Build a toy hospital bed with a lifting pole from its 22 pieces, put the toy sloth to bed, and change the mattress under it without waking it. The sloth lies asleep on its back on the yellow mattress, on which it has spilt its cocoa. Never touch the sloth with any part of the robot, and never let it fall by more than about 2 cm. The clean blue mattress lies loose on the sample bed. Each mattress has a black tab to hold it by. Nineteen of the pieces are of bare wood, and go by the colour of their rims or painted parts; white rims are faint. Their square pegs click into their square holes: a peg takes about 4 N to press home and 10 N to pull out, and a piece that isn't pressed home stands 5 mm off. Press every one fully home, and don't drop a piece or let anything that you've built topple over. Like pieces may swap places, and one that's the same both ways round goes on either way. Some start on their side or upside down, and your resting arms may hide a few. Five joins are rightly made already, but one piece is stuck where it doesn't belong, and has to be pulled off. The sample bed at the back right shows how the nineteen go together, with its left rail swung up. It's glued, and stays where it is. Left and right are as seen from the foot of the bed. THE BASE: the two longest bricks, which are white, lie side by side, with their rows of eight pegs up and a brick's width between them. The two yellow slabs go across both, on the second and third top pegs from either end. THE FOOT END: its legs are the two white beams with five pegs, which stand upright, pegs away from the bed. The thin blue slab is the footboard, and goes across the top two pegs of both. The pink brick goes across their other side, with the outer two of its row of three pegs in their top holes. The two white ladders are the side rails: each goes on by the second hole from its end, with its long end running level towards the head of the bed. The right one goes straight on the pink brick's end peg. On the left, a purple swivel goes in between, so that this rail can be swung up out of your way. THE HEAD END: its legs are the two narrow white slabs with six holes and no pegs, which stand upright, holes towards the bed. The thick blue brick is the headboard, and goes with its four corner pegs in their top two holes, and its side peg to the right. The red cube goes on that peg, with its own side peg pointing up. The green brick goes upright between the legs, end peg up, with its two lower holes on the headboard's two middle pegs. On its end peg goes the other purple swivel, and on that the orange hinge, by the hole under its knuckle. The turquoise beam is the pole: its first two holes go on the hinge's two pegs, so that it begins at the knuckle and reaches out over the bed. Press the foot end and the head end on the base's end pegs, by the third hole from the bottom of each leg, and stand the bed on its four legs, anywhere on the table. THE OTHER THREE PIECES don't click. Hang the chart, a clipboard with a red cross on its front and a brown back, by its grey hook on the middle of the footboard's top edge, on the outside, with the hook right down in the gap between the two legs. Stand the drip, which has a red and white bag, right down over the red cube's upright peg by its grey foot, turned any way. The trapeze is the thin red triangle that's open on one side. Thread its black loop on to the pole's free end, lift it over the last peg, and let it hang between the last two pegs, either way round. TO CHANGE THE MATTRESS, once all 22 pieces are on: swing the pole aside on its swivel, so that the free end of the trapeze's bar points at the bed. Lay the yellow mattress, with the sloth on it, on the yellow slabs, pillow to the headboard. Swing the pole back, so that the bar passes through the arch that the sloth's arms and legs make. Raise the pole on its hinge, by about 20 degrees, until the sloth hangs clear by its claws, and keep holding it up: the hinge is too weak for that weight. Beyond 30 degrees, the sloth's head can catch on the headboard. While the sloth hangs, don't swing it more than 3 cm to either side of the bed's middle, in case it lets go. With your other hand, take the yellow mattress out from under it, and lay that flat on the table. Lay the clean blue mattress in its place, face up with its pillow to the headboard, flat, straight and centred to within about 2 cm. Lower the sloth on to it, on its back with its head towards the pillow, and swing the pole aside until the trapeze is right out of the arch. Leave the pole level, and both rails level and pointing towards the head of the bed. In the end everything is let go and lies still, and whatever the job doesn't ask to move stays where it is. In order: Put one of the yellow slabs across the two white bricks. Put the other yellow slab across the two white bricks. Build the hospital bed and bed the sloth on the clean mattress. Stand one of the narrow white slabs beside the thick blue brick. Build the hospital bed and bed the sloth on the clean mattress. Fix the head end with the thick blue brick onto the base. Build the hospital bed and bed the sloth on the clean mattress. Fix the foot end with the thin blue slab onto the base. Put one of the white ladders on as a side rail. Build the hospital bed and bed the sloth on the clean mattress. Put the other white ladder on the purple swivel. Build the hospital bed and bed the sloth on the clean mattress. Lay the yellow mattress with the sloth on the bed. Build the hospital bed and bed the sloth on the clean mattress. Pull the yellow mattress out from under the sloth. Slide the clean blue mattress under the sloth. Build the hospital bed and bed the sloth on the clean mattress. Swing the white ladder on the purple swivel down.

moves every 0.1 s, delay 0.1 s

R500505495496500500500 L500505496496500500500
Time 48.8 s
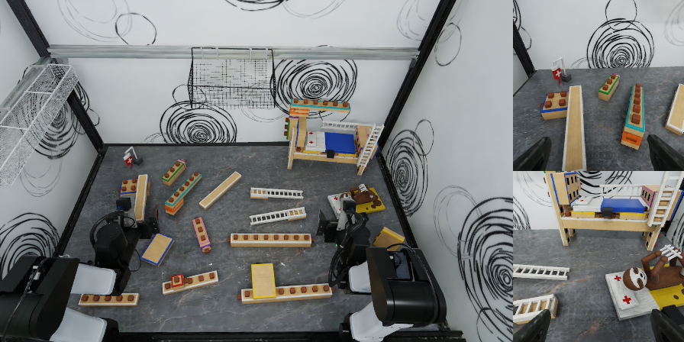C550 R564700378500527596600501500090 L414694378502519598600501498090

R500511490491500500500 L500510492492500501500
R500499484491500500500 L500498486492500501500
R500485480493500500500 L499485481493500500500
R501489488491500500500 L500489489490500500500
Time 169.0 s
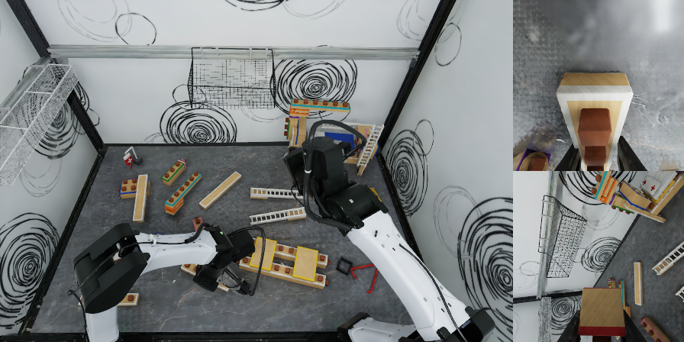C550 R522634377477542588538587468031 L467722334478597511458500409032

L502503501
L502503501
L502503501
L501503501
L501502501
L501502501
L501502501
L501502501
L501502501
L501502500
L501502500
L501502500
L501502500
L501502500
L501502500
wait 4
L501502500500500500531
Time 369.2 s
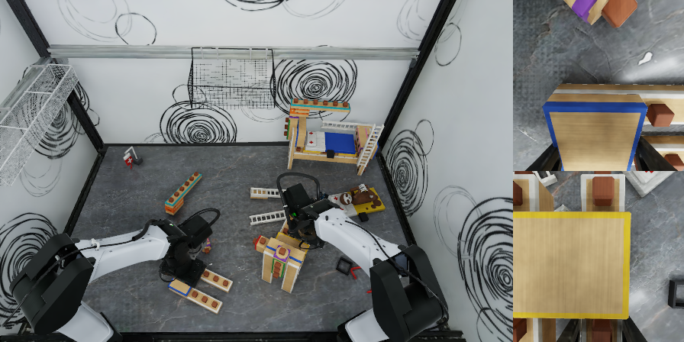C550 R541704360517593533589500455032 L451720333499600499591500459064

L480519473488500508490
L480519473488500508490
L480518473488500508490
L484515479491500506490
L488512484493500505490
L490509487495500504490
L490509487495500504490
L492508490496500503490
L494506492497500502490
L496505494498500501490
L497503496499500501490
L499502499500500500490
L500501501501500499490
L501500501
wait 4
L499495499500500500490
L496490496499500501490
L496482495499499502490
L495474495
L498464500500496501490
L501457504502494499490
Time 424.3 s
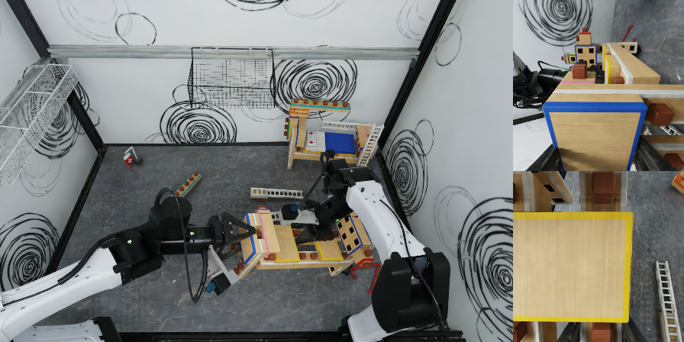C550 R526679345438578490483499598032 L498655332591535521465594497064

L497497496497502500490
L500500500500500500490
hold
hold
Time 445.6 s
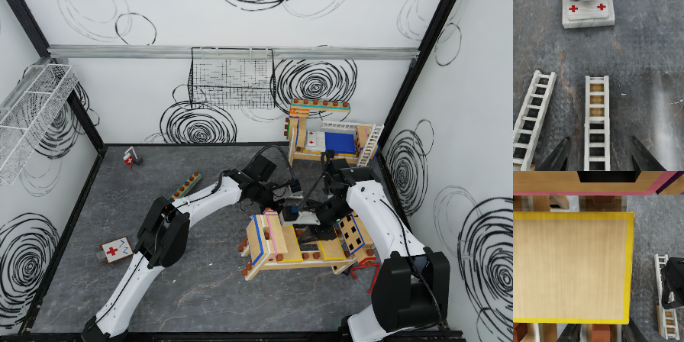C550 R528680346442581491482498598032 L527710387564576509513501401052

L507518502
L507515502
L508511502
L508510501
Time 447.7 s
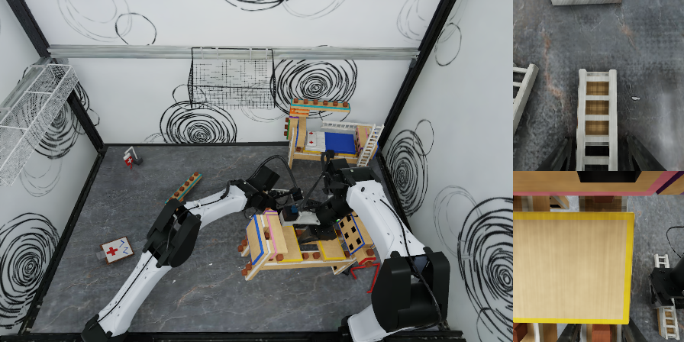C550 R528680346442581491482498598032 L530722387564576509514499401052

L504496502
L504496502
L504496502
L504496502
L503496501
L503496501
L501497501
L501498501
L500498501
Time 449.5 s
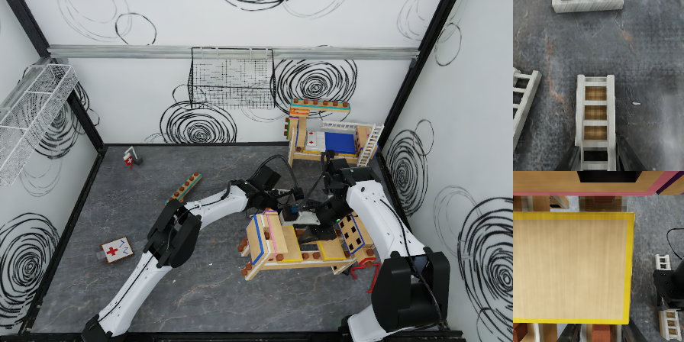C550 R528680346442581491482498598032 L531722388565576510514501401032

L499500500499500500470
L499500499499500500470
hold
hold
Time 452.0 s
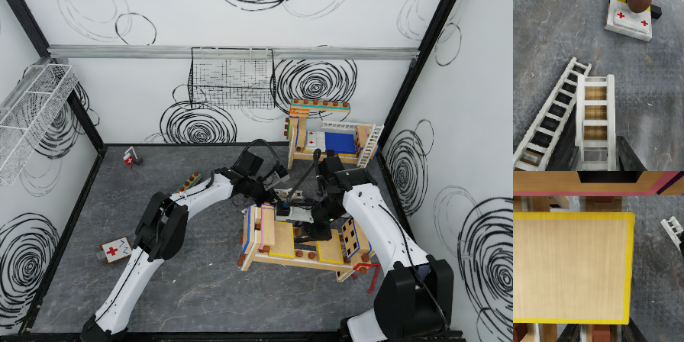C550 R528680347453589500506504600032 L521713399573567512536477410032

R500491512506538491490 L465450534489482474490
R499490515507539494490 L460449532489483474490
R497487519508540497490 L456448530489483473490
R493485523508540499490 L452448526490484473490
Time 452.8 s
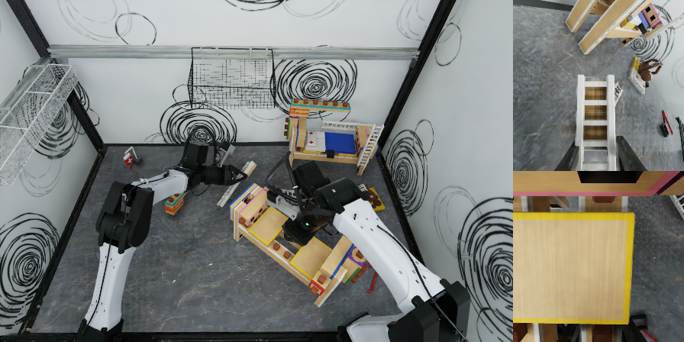C550 R523675347474595520567502575032 L489702415587541527549432446032

R467479539506540505490 L440449502491491474490
R460485537504540503490 L440451495492492475490
R456489537503540503490 L441452489492494476490
R449496536503540502490 L442454481493495478490
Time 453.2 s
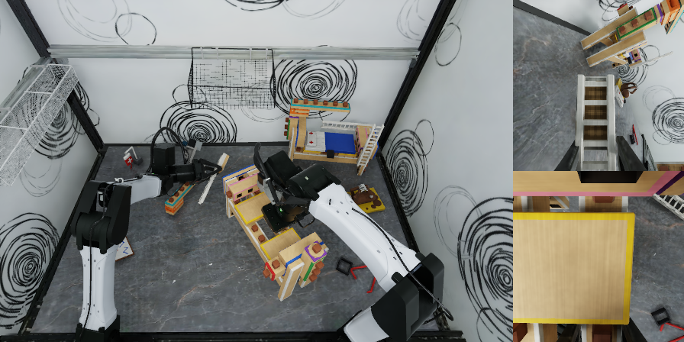C550 R512672353483596523588504548032 L469696416590525535537413466032

R446502535503539501490 L442455477493497479490
R443509530505537500490 L444458471494498481490
R441514526507535500490 L446461467494498482490
R444518520509531500490 L450467462494498484490
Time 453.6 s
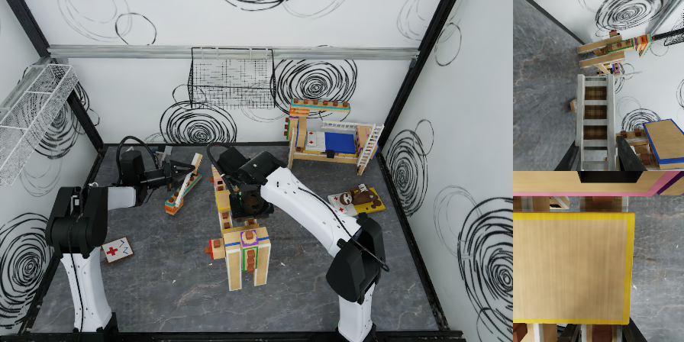C550 R494678359494598519599502517032 L449691410591512540520403484032

R446519517511527500490 L453470460494499486490
R455517516512522500490 L461473462496499489490
R461515515513518501490 L467476465497499492490
R476511516513512501490 L476479468498500494490
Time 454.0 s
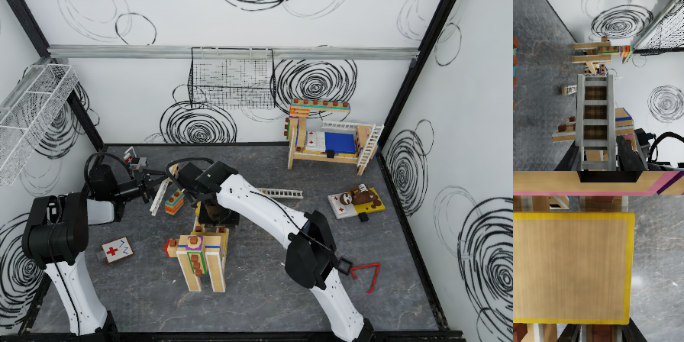C550 R477690359503599516600498495032 L433688400590504544506400498032

R487507516513508501490 L480481470499500495490
R493498519514504502490 L488484479501500497490
R495494521514503503490 L494486487503500499490
R494491520514501503490 L499486493505500501490
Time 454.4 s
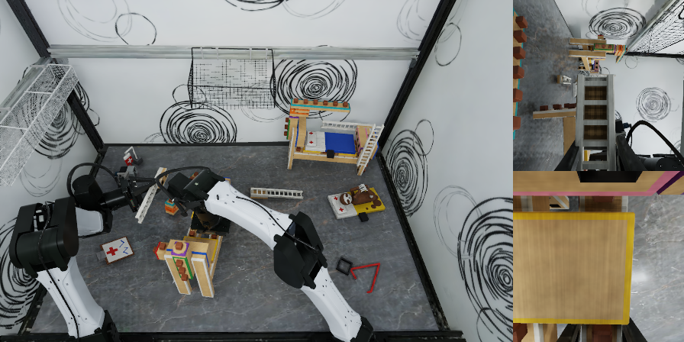C550 R474695358506599516599496487032 L427686392590501544499400505032

R494488520514501503490 L500486495506500501490
R494487520514500503490 L499487496506500502490
R494487520514500503490 L499488496506499502490
R494487520514500503490 L499489496505499502490
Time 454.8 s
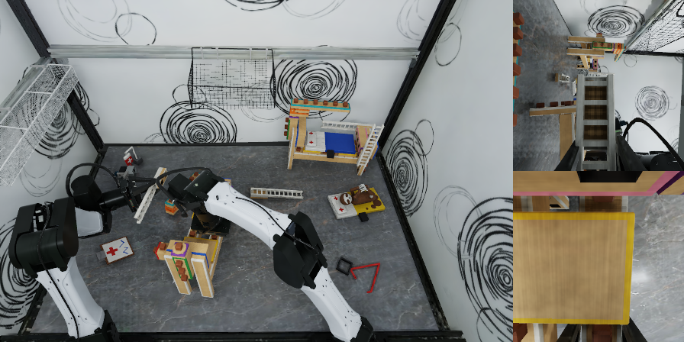C550 R474696358507599516599496486032 L427685392590501543498400505032

R494487520514500503490 L499489497505499502490
R494487519514500503490 L499489497505499502490
R495487519514500503490 L499490497506499502490
R495487518513500503490 L499490497506499502490
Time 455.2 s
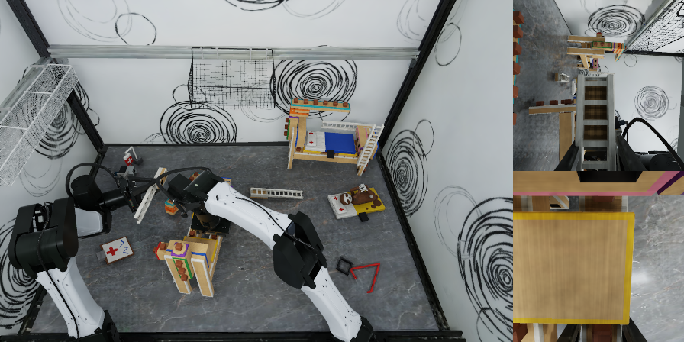C550 R473696358507598517599496486032 L427685392590501543498400505032

R495485516512500503490 L499489497506499502490
R495484516512500503490 L499489497506499502490
R495484516512500503490 L499489497506499502490
R495484516512500503490 L499489497506498502490
R495484516512500503490 L499489497506498502490
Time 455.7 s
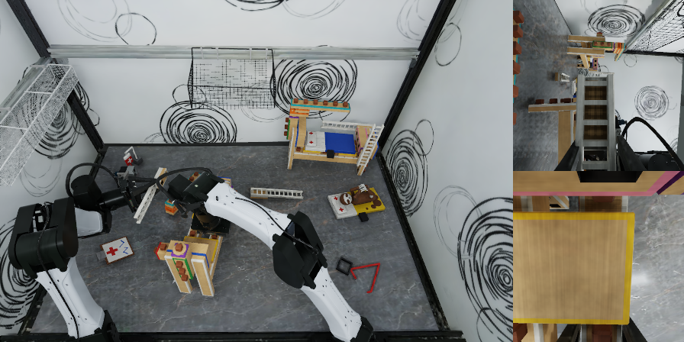C550 R474697359507598517599495486032 L427685392590501543498400505032

R494484516512500503490 L499491498506499502490
R495485514511500503490 L498493499505499502490
R495485512510500503490 L498494499504499501490
R495485512509500503490 L498494499504498501490
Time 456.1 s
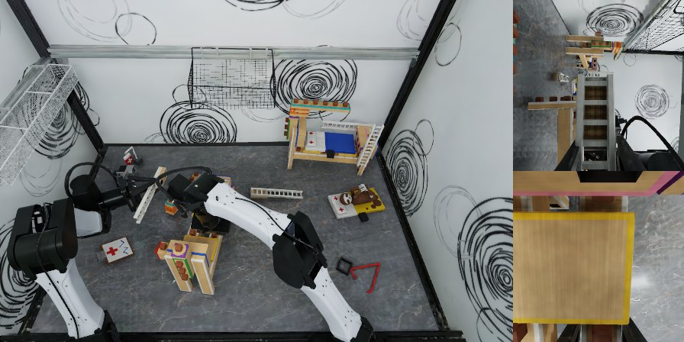C550 R473697360507598520599496486032 L427684391590500543499400504032

R495485511509500503490 L498494499504498501490
R495485511509500503490 L498495499503499501490
R495485511509500503490 L498496499503499501490
R495485511509500503490 L499496499
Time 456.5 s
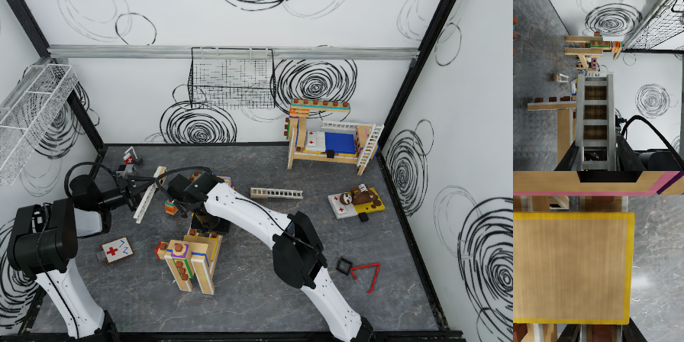C550 R473697360507598520599496486032 L427683391590500543499400502032

R495485511509500503490 L498496499
R496486510508500503490 L498496499502498501490
R496487509507500503490 L498496499
R498488506505500503490 L498496499
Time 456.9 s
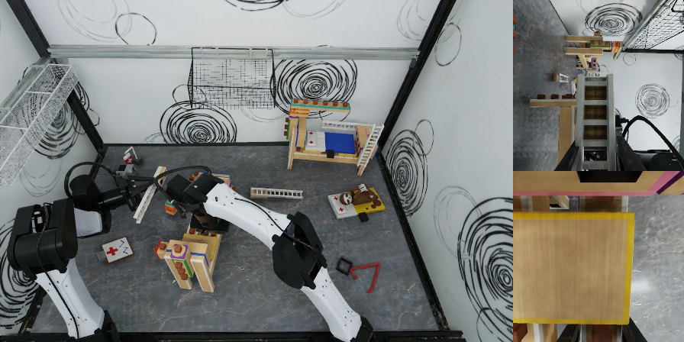C550 R473696361507597524599496486032 L427683391590500543499400502032

R498488504504500503490 L498496499503498501490
R499489503503500503490 L498496499503498501490
R499489502503500502490 L498496499503499501490
R500490502502500502490 L498496500503499501490
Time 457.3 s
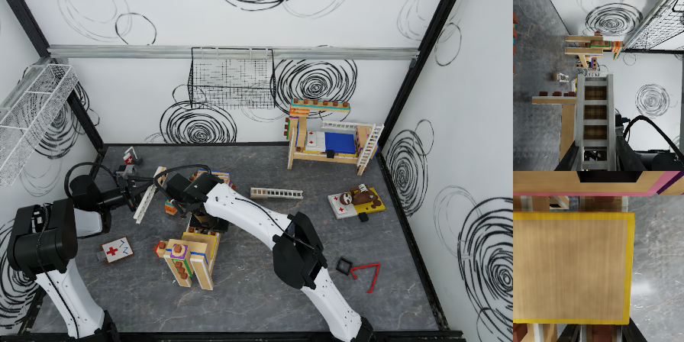C550 R472696362506597525599497486032 L427683391590500543499400503032

R500491502502500502490 L498496500503498501490
R500491502502500502490 L498496500503498501490
R497496504503500503490 L498496500503499501490
R495501506503499504490 L498496500503499501490
R495507506503499504490 L498496500503498501490
R496511506503500503490 L498496500503498501490
R497512505502499502490 L498496500503498501490
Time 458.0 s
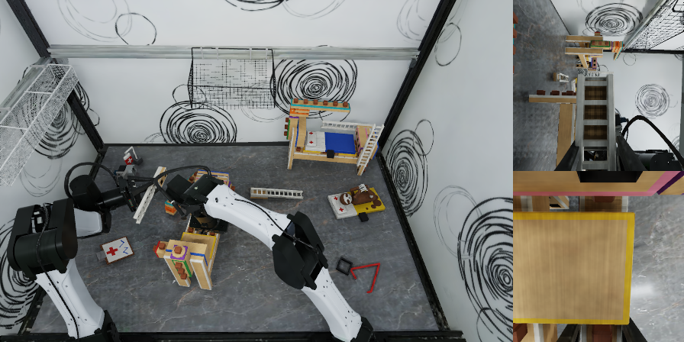C550 R472698363505596526599498486032 L427683391590500543499400503032

R497511506 L498496500503499501490
R497510505 L498496500503499501490
R499510504501499501490 L498496500503499501490
R500507504 L499496500503499501490
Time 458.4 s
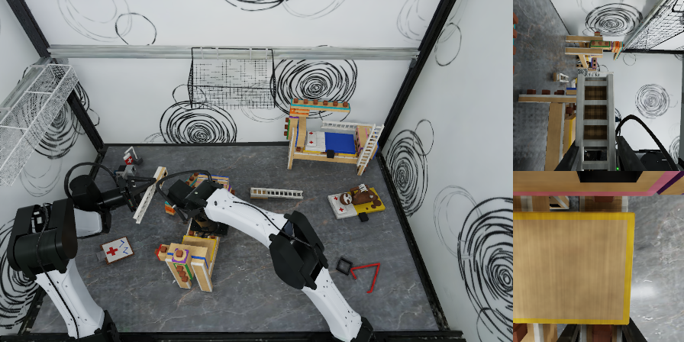C550 R471703363505596526599499486032 L427683391590500543499400503032

R500504504 L499496500503499501490
R501506503500499500490 L499496500
R503508501 L499497500
R504510499498499498490 L499498500
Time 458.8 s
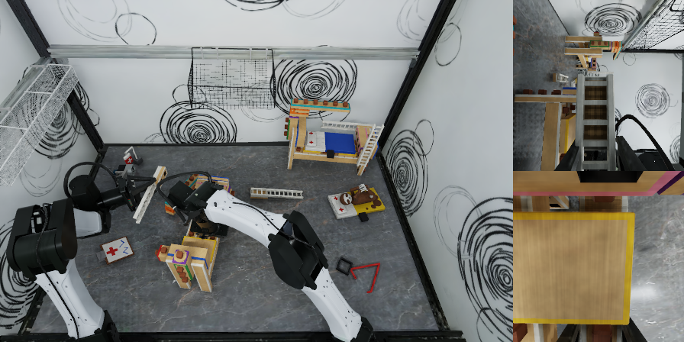C550 R471704363505596527599499486032 L427683391590500543499400502032

R505513498497499497490
R505512498497499497490
R505512498497499497490
R505512498497499497490 L499498500
R505512498497499497490
R505512498497499497490
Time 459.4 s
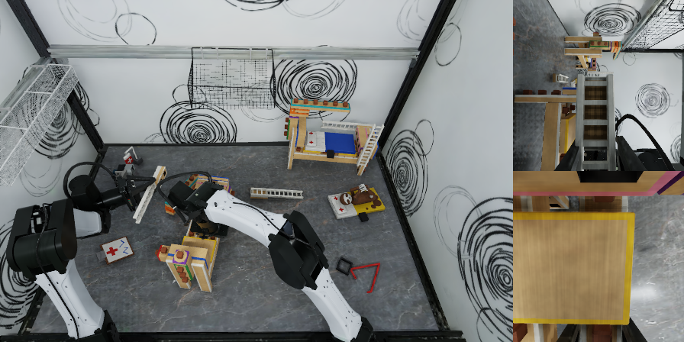C550 R471704363504596527599500486032 L427683391590500543500400501032

R505512498497499497490
R505512497497499498490
R504512497497499498490
R504512496497499497490
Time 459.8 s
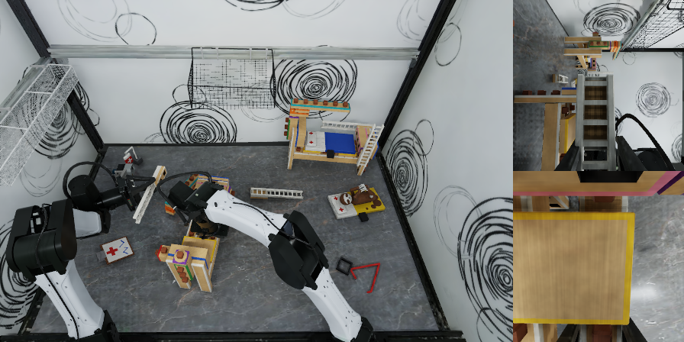C550 R471704363504596527599500486032 L427682391590500543500400500032

R503512496497499497490
R503511496497499497490
R504511497497499497490
R504511497497499497490
R504511497497499497490
R503511497497499497490
R503511497497499497490
R503511497497499497490
R503511497497499497490
R503511496497499497490
R503511496497499497490
R503511496497499497490
R503511497497499497490
R503511497497499497490
R503511497497499497490
R503510496497499497490
R503510496497499497490
R503510496497499497490 L507502502501498500490
R503510497497499497490 L513504504502497500490
R503510497497499497490 L527509503502497500490
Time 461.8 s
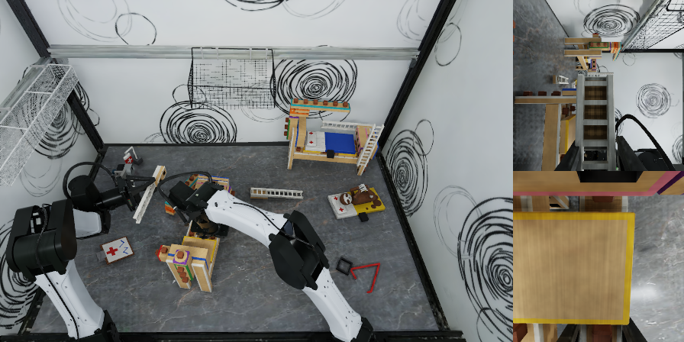C550 R471704363504596527599500486032 L427682391589500545500400499032

R503510496497499498490 L539514501
R502510496498499498490 L545517498499500499490
R503510496497499497490 L544519497497500499490
R503510496497499497490 L535517498496500498490
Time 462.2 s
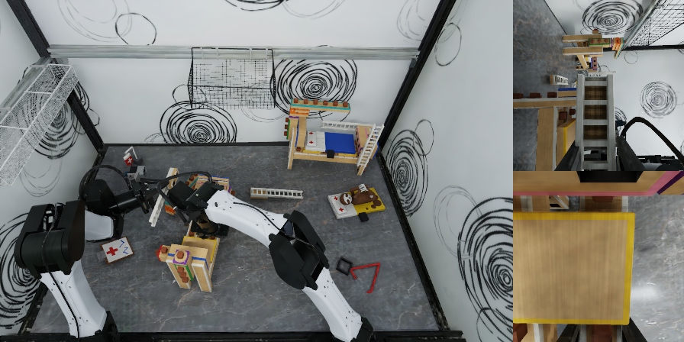C550 R471704363504596527599500486032 L438684390590499544501400496032

R503510497497499497490 L529515499496500498490
R503510496497499498490 L517512501496499499490
R503510496497499498490 L509510502496499499490
R503510496497499497490 L504510502496499499490
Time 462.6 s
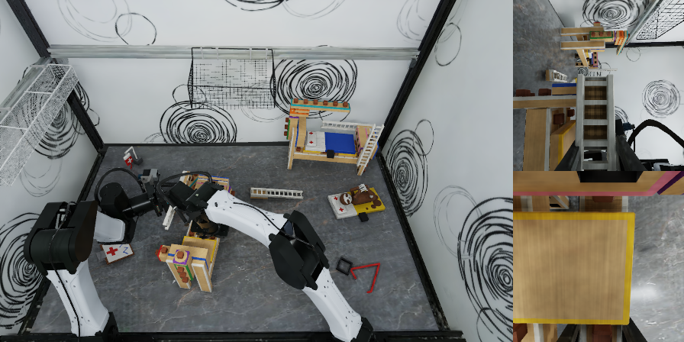C550 R471704363504596527599500486032 L446686389590499544501400497032

R503510496497499497490 L503509501497500499490
R503510496497499497490 L504509501497500499490
R503510496497499497490 L504509500497501499490
R503510496497499498490 L504510500496501499490
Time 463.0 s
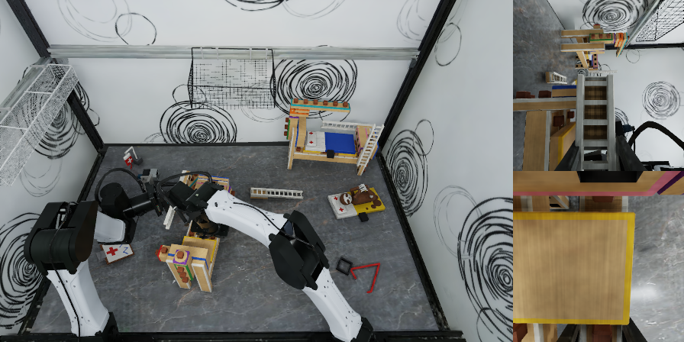C550 R471704363504596527599500486032 L446686389589499545501400496032

R502510497498499498490 L504510500496501499490
R502510497498499498490 L504510500496501499490
R503510496498499498490 L504510500496501499490
R503510497498499498490 L504510500496501499490
R503510497497499498490 L504510500496501499490
R503510497498499498490 L504510500496501500490
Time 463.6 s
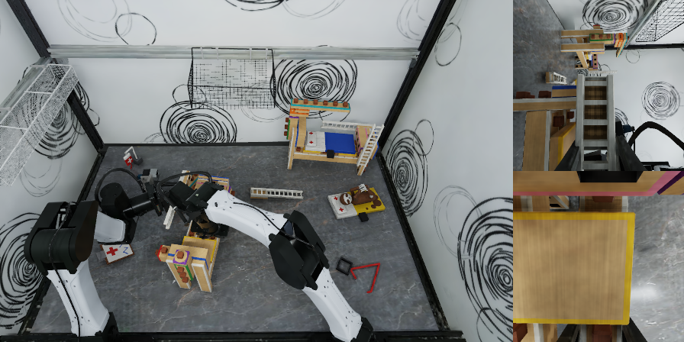C550 R471704363504596527599500486032 L446686389589499545500400497032

R503510496498499498490 L503507500
R503510496498499498490 L502503500
R503510497497499498490 L501502500
R503510497497499498490 L501502500
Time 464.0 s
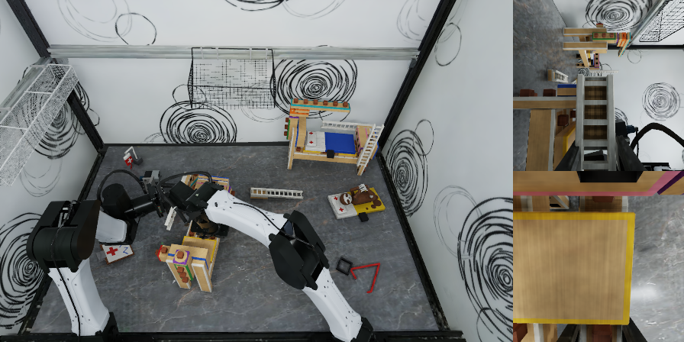C550 R471704363504596527599500486032 L447688389590500544500400499032

R503510497498499498490 L501502500
R503510496498499498490 L501502500
R502510496498499498490 L501502500
R503510496497499498490 L501502500
R503510497497499498490
R503510497497499498490
R503510496498499497490
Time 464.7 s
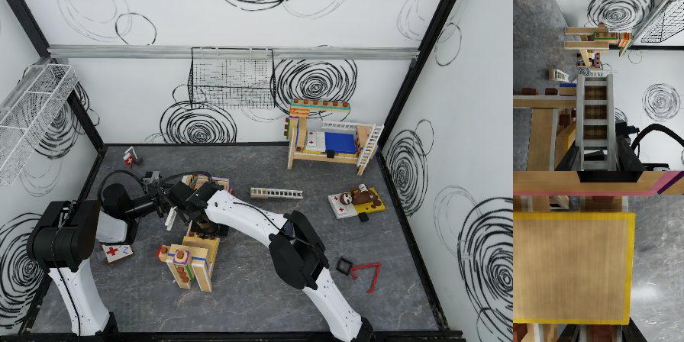C550 R471704363504596527599500486032 L447688389590500544500400501032

R503510496498499498490
R503510496497499498490 L501500499502501500490
R503510497497499498490 L503500498
R503510496498499498490 L504500498
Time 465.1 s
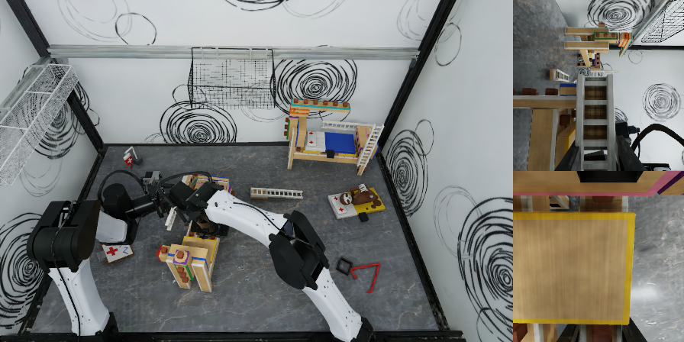C550 R471704363504596527599500486032 L447689389590500544500400501032

R503510496498499498490 L506500498
R503510496497499498490 L505500498
R503510497497499498490 L504500498
R503510496497499498490 L503500499
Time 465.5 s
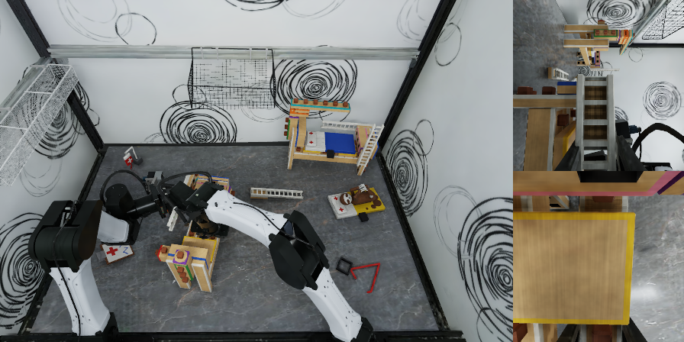C550 R471704363504596527599500486032 L449689388590500543500400500032

R503510496498499498490 L502500499
R503510496498499498490
R503510496497499498490 L501499499
R503510497497499498490
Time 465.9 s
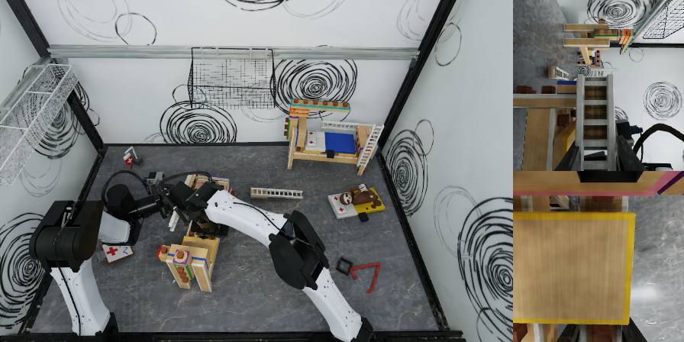C550 R471704363504596527599500486032 L450689388590500543500400500032

R503510496498499498490
R503510496498499498490
R503510496498499498490
R503510497497499498490
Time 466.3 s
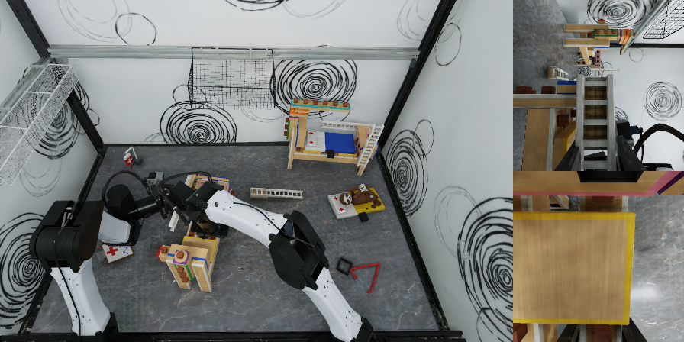C550 R471704363504596527599500486032 L450689388590500543500400500032

R503510497497499498490
R503510497498499498490
R503510496498499498490
R503510496498499498490
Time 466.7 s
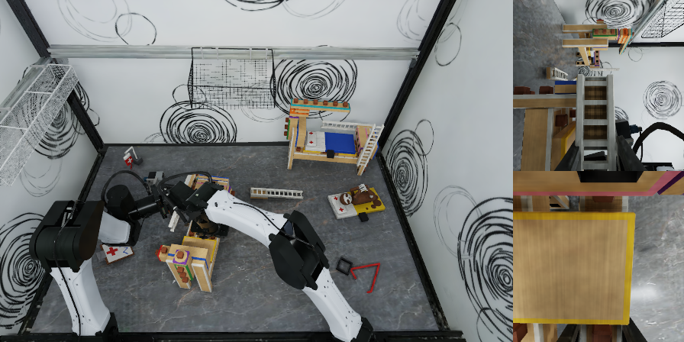C550 R471704363504596527599500486032 L450688388590500543500400499032

R503510496498499498490
R503510497498499498490
R503510497497499498490 L503501500
R503510497498499498490 L505501499498501499490
R503510496498499498490 L507501498
R503510496497499498490 L507502499497502499490
R503510497497499498490 L505503500497501499490
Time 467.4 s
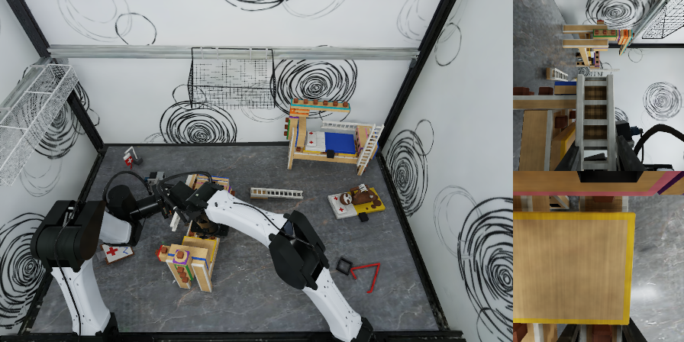C550 R471704363504596527599500486032 L451688388590500544500400499032

R503510497498499498490 L502502501498500500490
R503510496498499498490 L501502502499500500490
R503510496497499498490 L502501501500501500490
R503510497498499498490 L502500500
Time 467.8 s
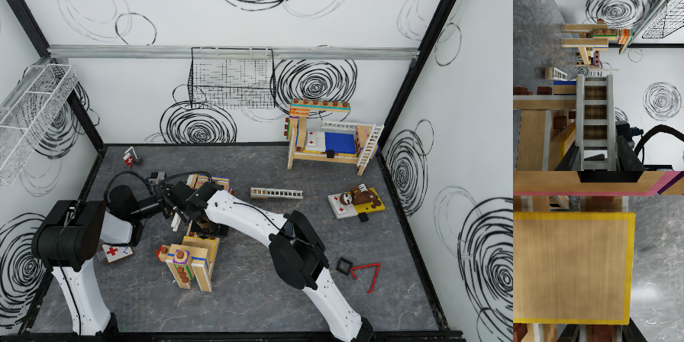C550 R471704363504596527599500486032 L452688388590499544499400500032

R503510497498499498490 L502501500
R503510496497499498490 L503503500499503500490
R503510497497499498490 L502504501498502500490
R503510496498499498490 L502505502497501500490
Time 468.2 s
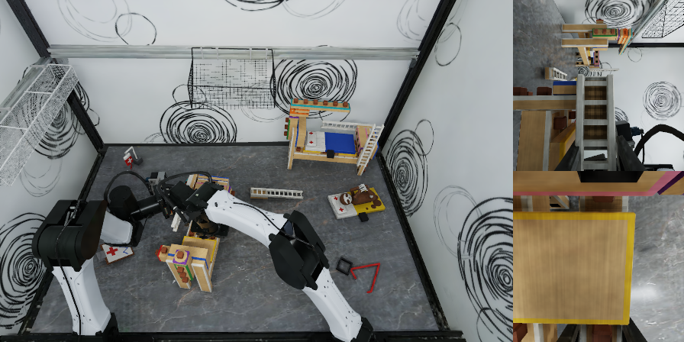C550 R471704363504596527599500486032 L452688388590499544499400499032

R503510496498499498490 L501505504
R503510496497499498490 L500504505498500500490
R503510497497499498490 L501503504
R503510496498499498490 L501502504499501500490
R503510496498499498490 L501502501
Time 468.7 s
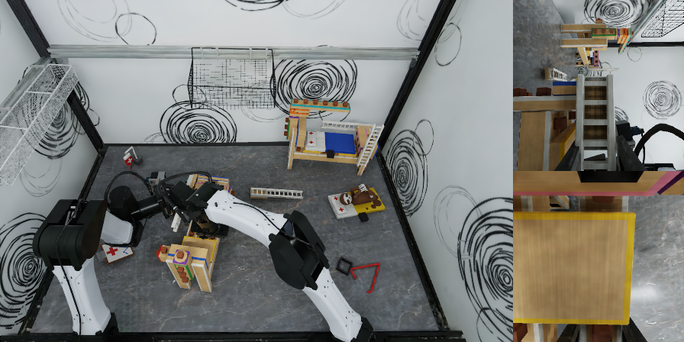C550 R471704363504596527599500486032 L452688388590499544499400498032

R503510496497499498490 L500501500497501500490
R503510497498499498490 L500501500497501500490
R503510497498499498490 L500501500497501500490
R503510496498499498490 L499501500497501500490
R503510497497499498490 L499501501497501500490
R503510497497499498490 L500500500500500500490
R503510496498499498490
R503510496498499498490
R503510496497499498490
R503510497498500498490
R503510497498499498490
R503510496497499498490
R503510497497499498490
R503510496498499498490
R503510496498499498490
R503510496497499497490
R503510497498499498490
R503510497498499498490
R503510497498499498490
R503510497497499498490
R503510497498499498490
R503510496498499498490
R503510496497499498490
R503510497498499498490
R503510496498499498490
R503510496498499498490
R503510497497499498490
R503510497498500498490
R503510496498499498490
R497509496498498499490 L504500497500502500490
R492508497499496501490 L507500494499504500490
R486506497500494503490 L511500491499506500490
R482505498500493504490 L514501488499508500490
R476504499501491506490 L518501485498509500490
R471503499502489507490 L521501483498511501490
R466502499503488509490 L524501480498513501490
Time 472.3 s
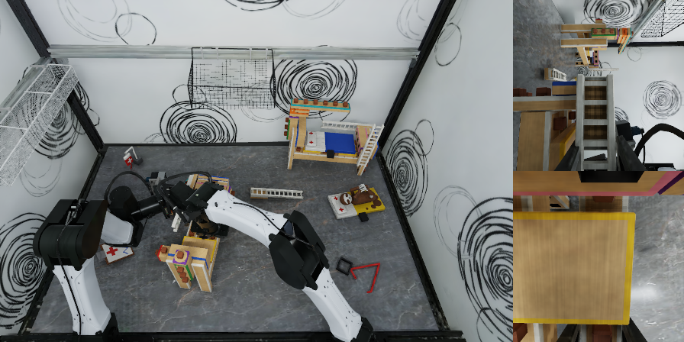C550 R471704363504596527599500486032 L452688388590498544499400498032

R466502499503488509490 L522501480498513501490
R466502499503488509490 L522501480498513501490
R466502499503488509490 L522501480498513501490
R467502499503488509490 L522501480498513501490
R467502499503488509490 L522501480498513501490
R467502499503488509490 L522501481498513501490
R466502499503488509490 L522501481498513501490
R466502499503488509490 L522501480498513501490
R468502500503488509490 L524499479499514501490
R469503499503489508490 L526497477500515501490
R471503499502489508490 L527495476502516501490
R471503499502489508490 L527494475502516501490
R472503500502490507490 L529492474503517501490
R473504499502490507490 L530490472504518501490
R474504499502490507490 L531489472505519501490
R474504499502490507490 L530489472505519501490
R474504499502490507490 L530490472505519501490
R474504499502490507490 L530489472505519501490
R474504500502490507490 L530489472505519501490
R474504499502490507490 L530489472505518501490
R474504499502490507490 L530489472505519501490
R474504499502490507490 L530489472505519501490
R474504500502490507490 L530489472505518501490
R474504500502490507490 L530489472505518501490
R474504499502490507490 L530489472505519501490
R474504499502490507490 L532489471503520501490
R474504499502490507490 L533489469501520501490
R474504500502490507490 L533489469499520501490
R474504500502490507490 L530489470498520501490
